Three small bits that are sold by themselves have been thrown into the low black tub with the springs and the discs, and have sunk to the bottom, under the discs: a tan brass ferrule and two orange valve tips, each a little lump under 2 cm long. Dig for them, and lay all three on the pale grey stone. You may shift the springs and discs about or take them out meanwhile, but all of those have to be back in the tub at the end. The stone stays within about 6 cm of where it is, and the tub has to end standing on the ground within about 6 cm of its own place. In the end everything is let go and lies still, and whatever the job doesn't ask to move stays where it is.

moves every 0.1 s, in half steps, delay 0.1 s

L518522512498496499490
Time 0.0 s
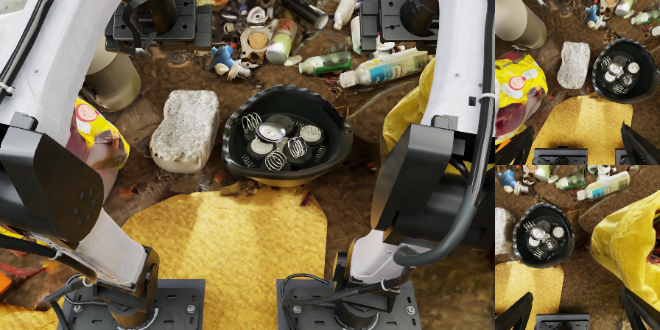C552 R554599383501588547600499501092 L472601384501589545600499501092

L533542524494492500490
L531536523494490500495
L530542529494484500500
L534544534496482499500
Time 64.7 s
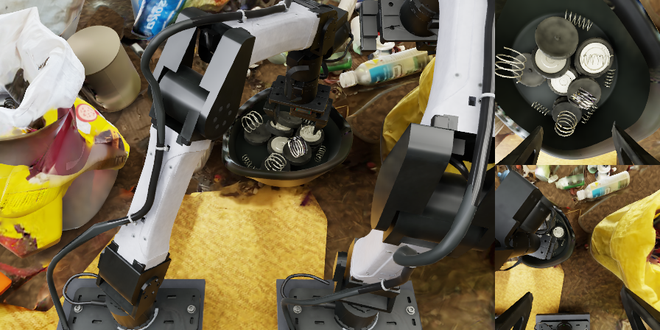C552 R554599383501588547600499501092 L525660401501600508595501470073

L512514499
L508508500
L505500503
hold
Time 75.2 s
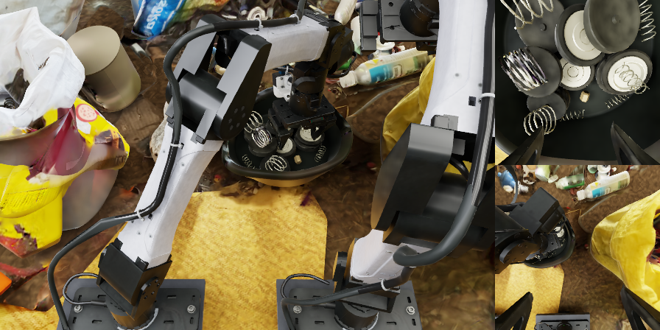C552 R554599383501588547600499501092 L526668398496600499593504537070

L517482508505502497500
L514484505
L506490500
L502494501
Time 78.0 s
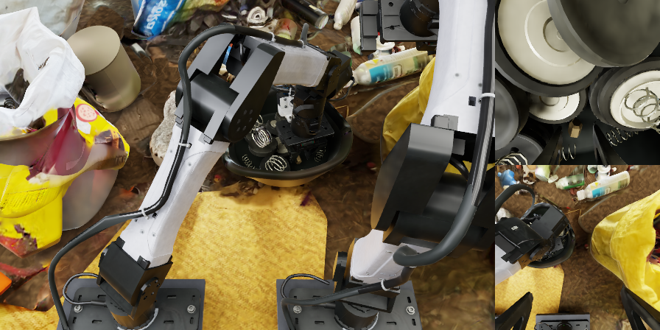C552 R554599383501588547600499501092 L529683399499600502594500534031

L492508492
L495504495
hold
hold
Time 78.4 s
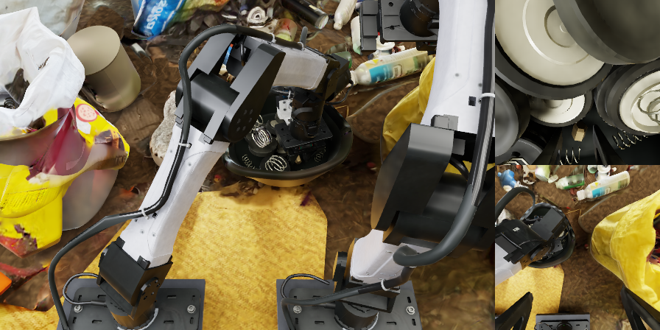C552 R554599383501588547600499501092 L528685398498600501595501532031

hold
L498498501500500500478
L498498501500500500478
L500498500500500500491
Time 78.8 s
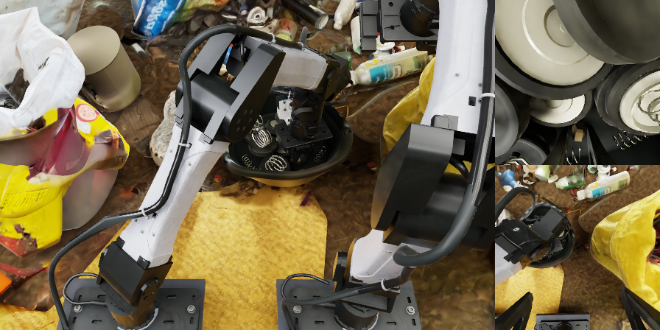C552 R554599383501588547600499501092 L528685398498600501595501532016

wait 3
L507484511503500497505
L516470521509500494500
L522446527510500491500
L528422536514500490500
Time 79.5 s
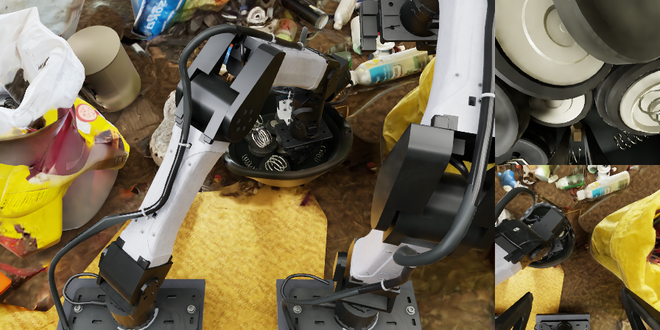C552 R554599383501588547600499501092 L528685399498600501595501532013

L528392536516502490500
L522376529516504490500
L505362526518506491500
L489354528522508490500
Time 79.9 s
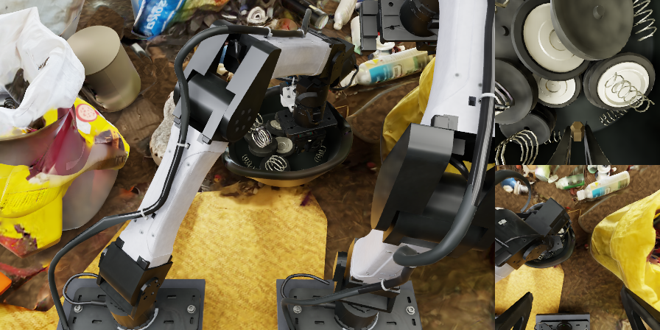C552 R554599383501588547600499501092 L529675400499600502595500531013

L461380519519510495500
L439408512515510500500
L416438502508508506500
L433466497504506507500
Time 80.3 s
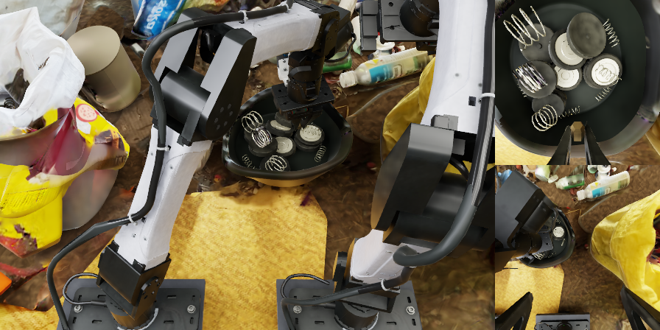C552 R554599383501588547600499501092 L524660401502600509596496526013

L433476497503506505500
L426480493503508505500
L418478497505508505500
L415474506511508501500
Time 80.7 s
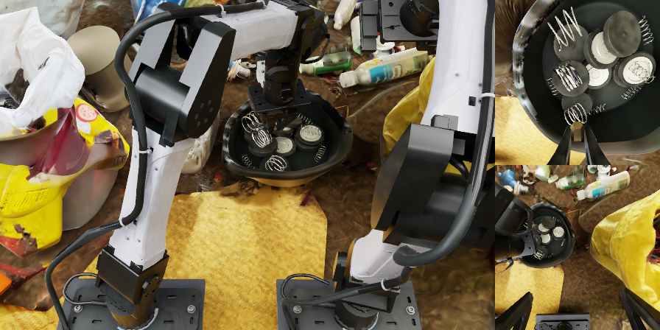C552 R554599383501588547600499501092 L512659398498600505597501524013

L413476509513510501500
L423476508511510501500
L423478508511512501500
L420480509513512501500
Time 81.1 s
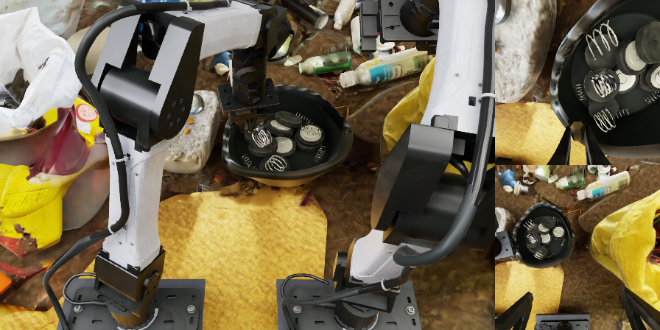C552 R554599383501588547600499501092 L499659398498600508598501521013

L425482507511512501500
L423480508511512501500
L421482506513514501500
L427482505511512501500
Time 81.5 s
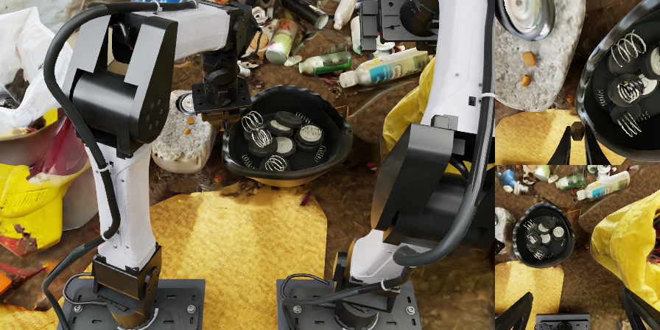C552 R554599383501588547600499501092 L487659398498599511598500517013

L429490504511512501500
L438498506511512501500
L438502502509512502500
L457496503506510500500
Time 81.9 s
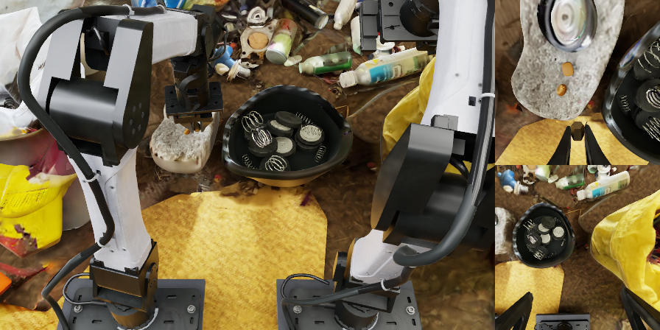C552 R554599383501588547600499501092 L475660399498599514599500514013

L474500505506508500500
L487506506508508498500
L490510503508506498500
L490508503506504498500
